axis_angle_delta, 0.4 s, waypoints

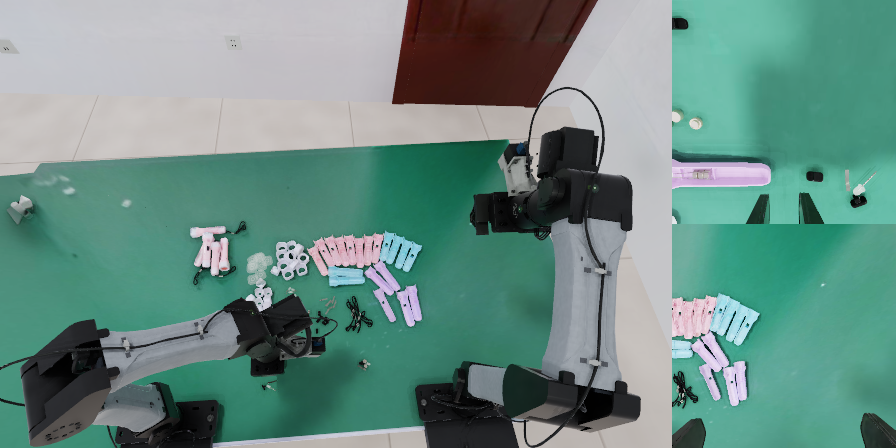R 270 -354 315, 45 1 -89, -1 -100 -2, 92. L 111 87 44, 3 -6 -100, -100 -1 -3, 18. Camera -85 -31 900, 52 -3 -85, -7 -100 0

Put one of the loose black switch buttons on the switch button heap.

right position: 0.0 0.0 0.0
left position: -1.6 1.0 -0.3; rotation: -0.01 0.03 -1.00 4.3; gripper: 1.9
